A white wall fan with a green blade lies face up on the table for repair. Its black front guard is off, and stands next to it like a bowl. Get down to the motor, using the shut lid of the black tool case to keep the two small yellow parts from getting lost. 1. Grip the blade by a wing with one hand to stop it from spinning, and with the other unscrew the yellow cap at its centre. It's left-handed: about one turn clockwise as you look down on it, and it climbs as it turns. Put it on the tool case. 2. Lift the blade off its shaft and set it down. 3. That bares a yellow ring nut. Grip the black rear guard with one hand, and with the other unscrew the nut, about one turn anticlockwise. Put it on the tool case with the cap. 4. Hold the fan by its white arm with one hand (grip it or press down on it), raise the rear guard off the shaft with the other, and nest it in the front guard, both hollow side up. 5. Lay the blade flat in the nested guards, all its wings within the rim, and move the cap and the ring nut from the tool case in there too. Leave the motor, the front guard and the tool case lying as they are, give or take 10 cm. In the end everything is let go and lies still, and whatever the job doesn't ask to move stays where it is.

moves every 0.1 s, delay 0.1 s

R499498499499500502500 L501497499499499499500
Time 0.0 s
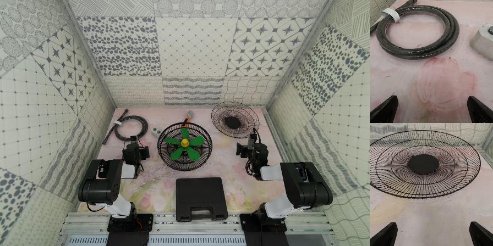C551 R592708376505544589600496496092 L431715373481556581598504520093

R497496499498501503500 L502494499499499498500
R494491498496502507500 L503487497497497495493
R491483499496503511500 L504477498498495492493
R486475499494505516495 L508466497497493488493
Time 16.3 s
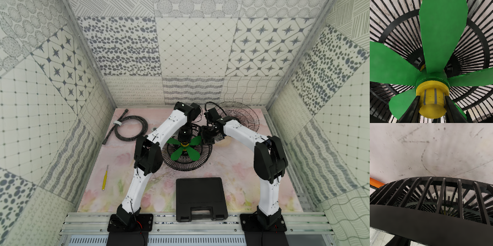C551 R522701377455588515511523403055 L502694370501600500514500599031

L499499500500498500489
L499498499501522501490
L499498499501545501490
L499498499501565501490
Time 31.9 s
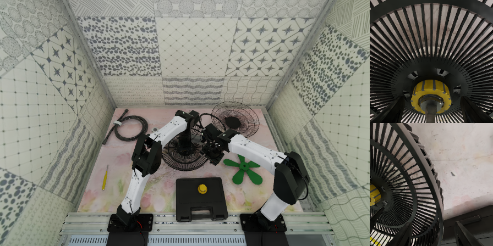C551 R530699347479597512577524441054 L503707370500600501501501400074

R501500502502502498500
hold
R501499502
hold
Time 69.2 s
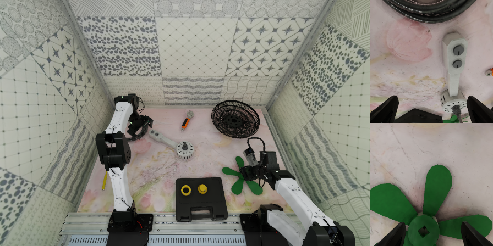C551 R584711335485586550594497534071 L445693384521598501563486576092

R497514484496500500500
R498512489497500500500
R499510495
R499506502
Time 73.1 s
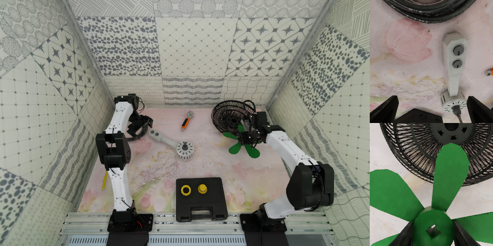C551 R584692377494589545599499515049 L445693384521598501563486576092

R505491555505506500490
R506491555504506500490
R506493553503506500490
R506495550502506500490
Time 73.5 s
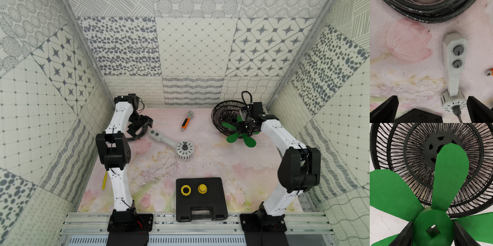C551 R584691391496588548599498511049 L445693384521598501563486576092

R506497548502506500490
R506498546501505500490
R506498546500505500490
R507501547500504500490
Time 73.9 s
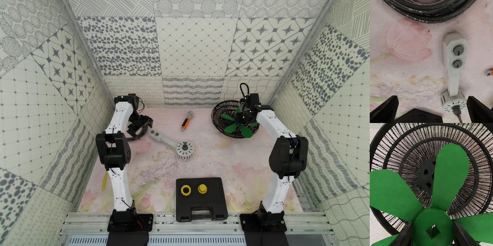C551 R585690409498587550600499507049 L445693384521598501563486576092

R507505545500504500490
R507509536499503499490
R506520529497503499490
R505528525497502499490
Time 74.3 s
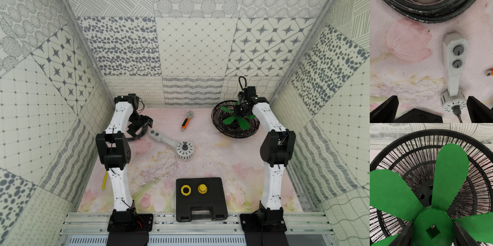C551 R585691421499586551600499505049 L445693384521598501563486576092

R505537517497502499490
R505542510497501500490
R505536506
R505530507
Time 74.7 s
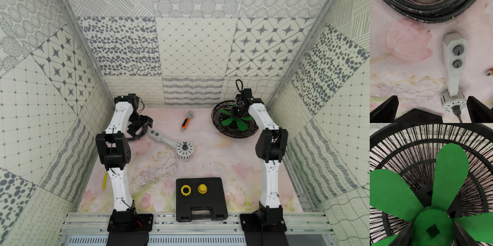C551 R586703425499589546600498504049 L445693384521598501563486576092

R504520509
R502510510503501500490
R502504510504501500490
R502504509
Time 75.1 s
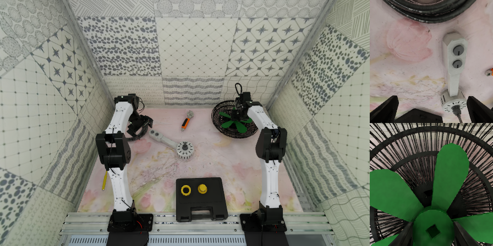C551 R586707425500588547600498504049 L445693384521598501563486576092

R502505507
R502504506
R502505505501501500520
R502506503500501500520
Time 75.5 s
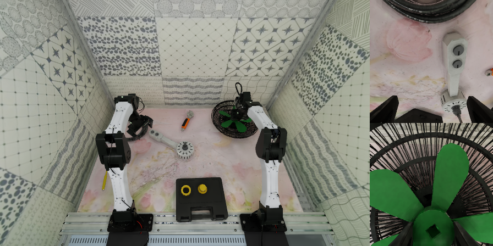C551 R586706426499587549600499504053 L445693384521598501563486576092

R502505501499500499515
R502504499
R501502499
hold
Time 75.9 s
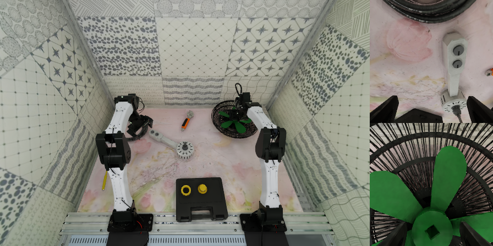C551 R587708427500588548600498503067 L445693384521598501563486576092

R500494497
R500491495
R500483489
R500472484
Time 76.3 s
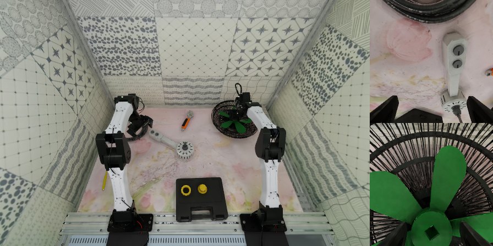C551 R587708427500588548600498503067 L445693384521598501563486576092

R495461474500497500500
R491450464500495500500
R485451457500492499500
R479458455501490499500
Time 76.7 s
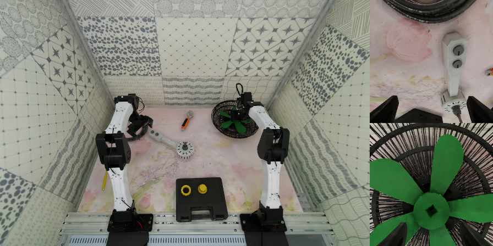C551 R587701419500589546600498504067 L445693384521598501563486576092

R477473457499489499500
R472484457498487499500
R471487459499486499500
R472488455499485499500
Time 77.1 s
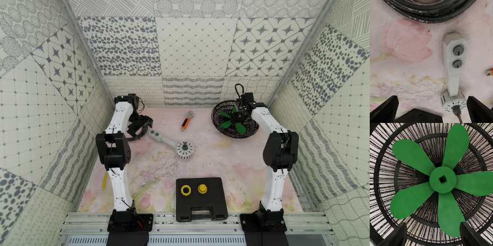C551 R581697406498591542599496513067 L445693384521598501563486576092

R472483457501485500500
R471481459502485500500
R471482459502485501500
R471485458502485501496
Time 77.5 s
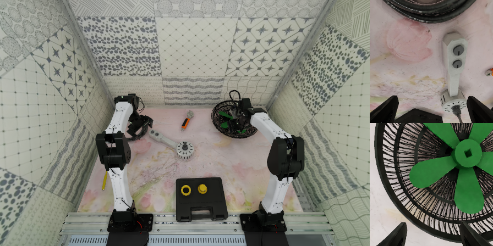C551 R575696394496592539597495524067 L445693384521598501563486576092

R471487456501485501500
R472487456501485501500
R471488456501485501500
R472490455500485502500
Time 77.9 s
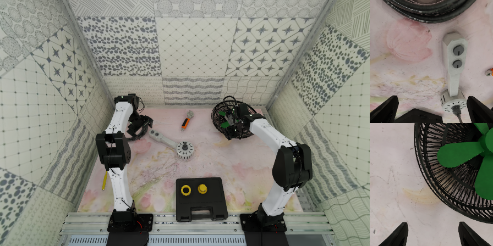C551 R568695382491593537593494537064 L445693384521598501563486576092

R473491454500485502500
R474493453500485502500
R474494451499485502500
R474495451499485502500
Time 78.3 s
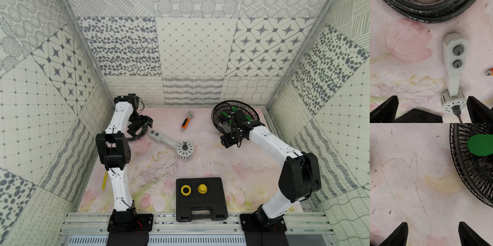C551 R559694368486593535586494550064 L445693384521598501563486576092

R475496452499486502500
R476497450498486501500
R477498450498486501500
R478499449498486501500
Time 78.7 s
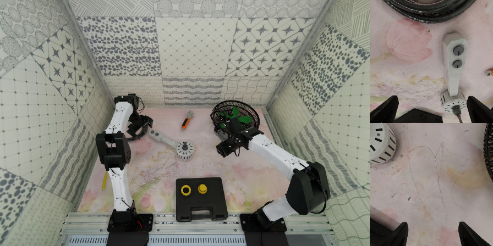C551 R550693356481593532579495562064 L445693384521598501563486576092

R480500448498487502500
R481500449498487501500
R481500450498488502500
R481500450498488502500
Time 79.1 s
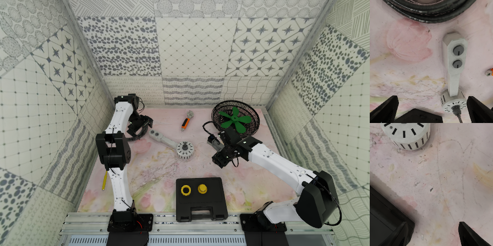C551 R543693342476593529568495573064 L445693384521598501563486576092

R482501450498489501500
R483501451498489501500
R484502452498490501500
R487503455498491501500
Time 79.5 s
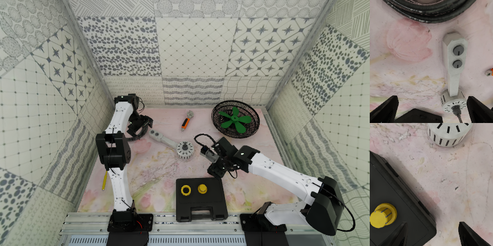C551 R534693329470592524557497582064 L445693384521598501563486576092

R493502466499494501500
R495501472499496501500
R497501476500497501500
R496501476500496501500
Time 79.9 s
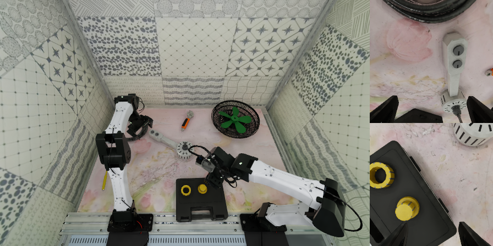C551 R530694320468593521551498586064 L445693384521598501563486576092

R497501478500496501500
R498500482500497501500
R499499485
R500500486500498502500
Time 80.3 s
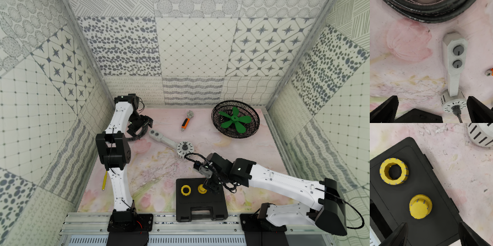C551 R528694315468593519548498588064 L445693384521598501563486576092

R500500487
R500500487501498502500
R499499487501497502500
R501499490
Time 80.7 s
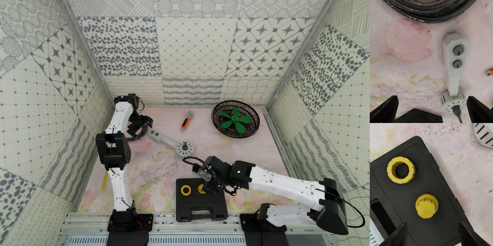C551 R527694312467593519545498589064 L445693384521598501563486576092

R502499493
R503499495
R504499495
R504499494
R504499494
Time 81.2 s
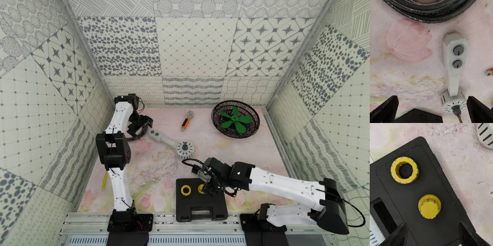C551 R526694311467592519545498589064 L445693384521598501563486576092

R503499495
R501499497
hold
hold
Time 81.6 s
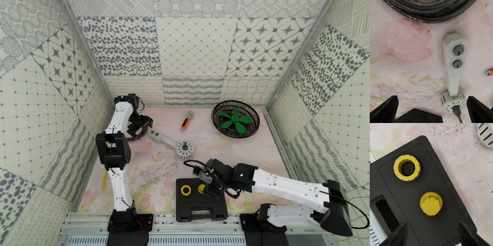C551 R527694310465592519544498590064 L445693384521598501563486576092

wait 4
R499503500
R498507500
R496513501
R494518502
R494515503
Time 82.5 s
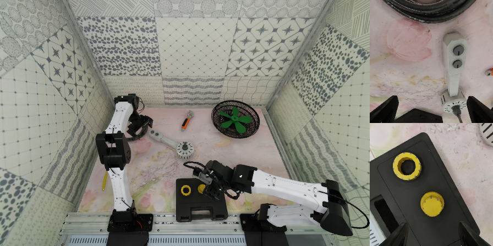C551 R527697310465592519544498590064 L445693384521598501563486576092

R492515503
R491513504
R492514504
R494511503
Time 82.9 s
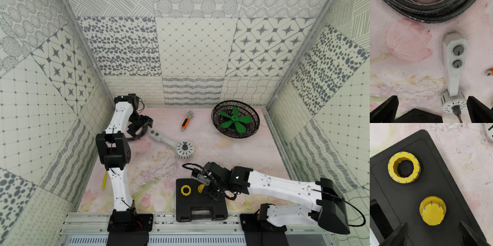C551 R525701310465592519544498590064 L445693384521598501563486576092

R495510503
R494509503
R495512503
R495513503
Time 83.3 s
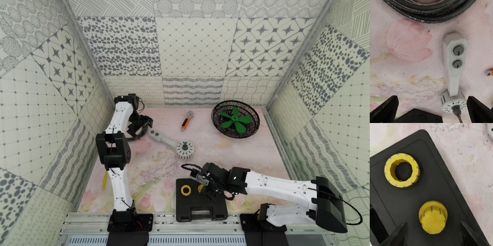C551 R524702311465592519544498590064 L445693384521598501563486576092

R496512503
R496508503
R497506502
R498505502
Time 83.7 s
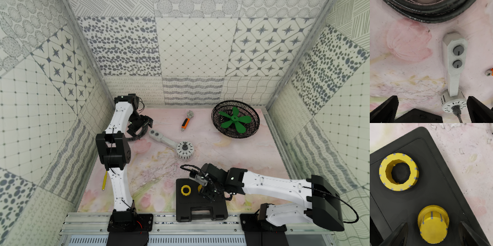C551 R523704311465592519544498590064 L445693384521598501563486576092

R499505501
R500505501
R500505501
R500504501
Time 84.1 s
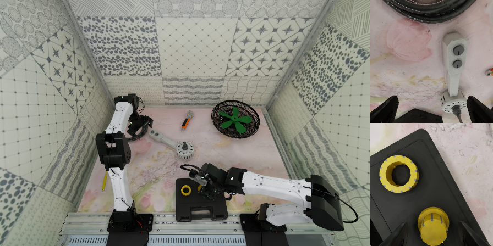C551 R523705312465592519544498590064 L445693384521598501563486576092

R500502501
hold
hold
hold
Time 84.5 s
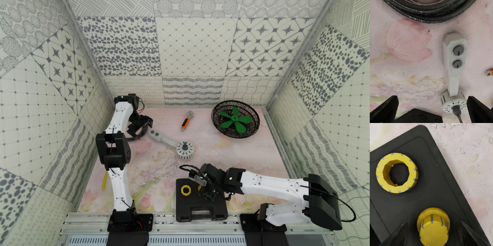C551 R523706311465592519544498590064 L445693384521598501563486576092

R500500500500500500460
R500500500500499500460
R500500500500499500474
R500500500500499500489
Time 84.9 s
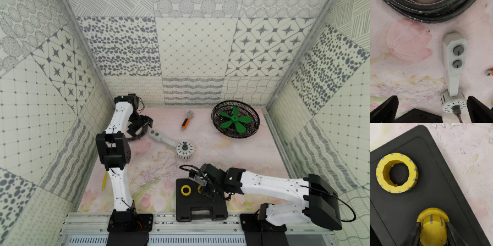C551 R523706311465592519544498590031 L445693384521598501563486576092

R499500499500499500490
R499500499500499500490
R501494500500501500490
R502488501500502500490
R506479509500505500490
R510470517500508500490
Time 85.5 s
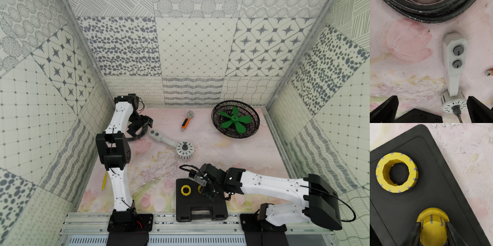C551 R524705311467592518544498590031 L445693384521598501563486576092

R513466529501510501490
R516467535502511501490
R517473532501509500490
R516477532501507500490
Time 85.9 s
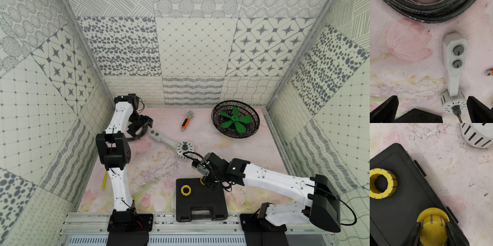C551 R528697323469592524556497583031 L445693384521598501563486576092

R515480534500506500490
R514483537500507500490
R509489524499504500490
R508490523500503500490
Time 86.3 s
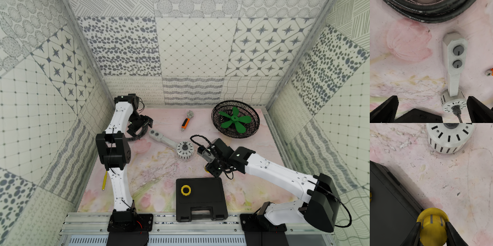C551 R533693336472591529565496576031 L445693384521598501563486576092

R510489527500504501490
R511487536500505501490
R508488529500504502490
R507490528501503501490
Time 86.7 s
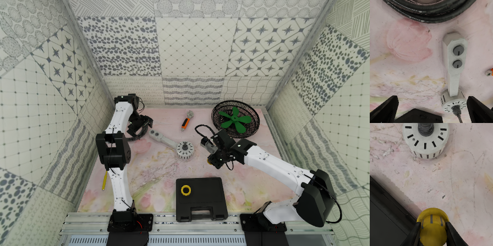C551 R537691344474591531569495572031 L445693384521598501563486576092

R508492529500504502490
R510492537501506502490
R508492529501505502490
R507492529501504502490
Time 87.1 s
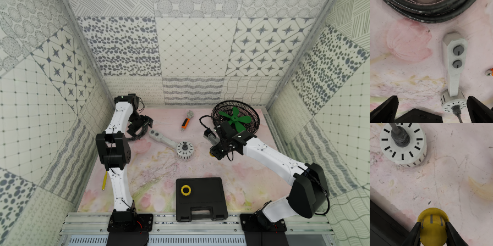C551 R542691356477591533575495566031 L445693384521598501563486576092

R506492533502504503490
R508492541502506503490
R507493532502505503490
R506492532502504503490
